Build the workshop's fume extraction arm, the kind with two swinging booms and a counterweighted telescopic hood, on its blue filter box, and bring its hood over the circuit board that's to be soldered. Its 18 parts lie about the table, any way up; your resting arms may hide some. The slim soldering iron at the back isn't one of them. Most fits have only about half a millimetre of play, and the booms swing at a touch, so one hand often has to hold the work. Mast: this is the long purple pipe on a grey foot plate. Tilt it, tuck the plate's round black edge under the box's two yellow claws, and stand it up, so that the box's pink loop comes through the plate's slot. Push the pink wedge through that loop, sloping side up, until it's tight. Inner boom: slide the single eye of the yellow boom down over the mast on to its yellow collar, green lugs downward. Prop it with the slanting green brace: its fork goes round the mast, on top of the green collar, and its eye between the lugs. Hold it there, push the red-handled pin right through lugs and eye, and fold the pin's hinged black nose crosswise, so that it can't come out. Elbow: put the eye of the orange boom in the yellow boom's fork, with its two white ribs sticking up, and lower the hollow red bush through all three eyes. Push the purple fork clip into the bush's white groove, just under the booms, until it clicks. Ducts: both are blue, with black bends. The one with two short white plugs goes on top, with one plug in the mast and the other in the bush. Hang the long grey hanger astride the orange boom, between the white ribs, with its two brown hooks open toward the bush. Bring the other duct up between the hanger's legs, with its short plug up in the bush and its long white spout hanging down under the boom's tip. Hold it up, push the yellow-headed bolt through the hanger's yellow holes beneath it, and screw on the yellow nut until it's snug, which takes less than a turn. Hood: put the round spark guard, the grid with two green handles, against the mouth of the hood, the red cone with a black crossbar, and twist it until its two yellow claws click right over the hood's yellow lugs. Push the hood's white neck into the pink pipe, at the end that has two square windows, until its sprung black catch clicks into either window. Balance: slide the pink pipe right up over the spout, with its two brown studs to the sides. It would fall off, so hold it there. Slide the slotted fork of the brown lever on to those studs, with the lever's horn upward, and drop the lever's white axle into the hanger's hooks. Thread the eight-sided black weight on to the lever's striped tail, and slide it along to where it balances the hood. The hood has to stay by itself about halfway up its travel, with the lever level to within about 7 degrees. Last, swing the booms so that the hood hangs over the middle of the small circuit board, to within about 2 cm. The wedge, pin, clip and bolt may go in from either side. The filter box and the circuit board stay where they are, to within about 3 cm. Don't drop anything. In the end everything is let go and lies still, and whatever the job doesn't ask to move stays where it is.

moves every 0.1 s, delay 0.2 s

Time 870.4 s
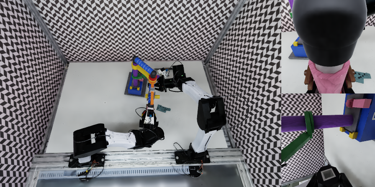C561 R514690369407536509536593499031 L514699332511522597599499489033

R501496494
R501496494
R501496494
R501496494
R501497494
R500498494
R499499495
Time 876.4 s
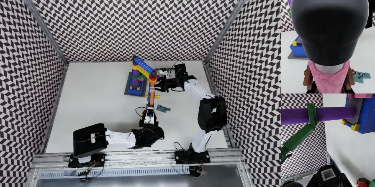C561 R516688367406534504534594496031 L514699332512522597599499488033

R504504514504504498490
R504504514504504497490
R504503513504503497490
R504503513504503497490
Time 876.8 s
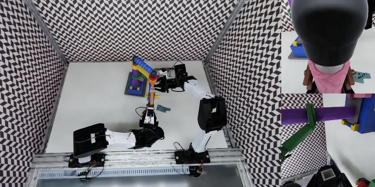C561 R516688366406534504534594496031 L514699332512522597599499488033

R504503513504503497490
R504503512504503497490
R503503511503503498490
R502502508502502498490
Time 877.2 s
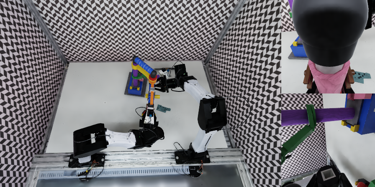C561 R516688367406534505534594497031 L514699332512522597599499488033

R501501505
R501500502
hold
hold
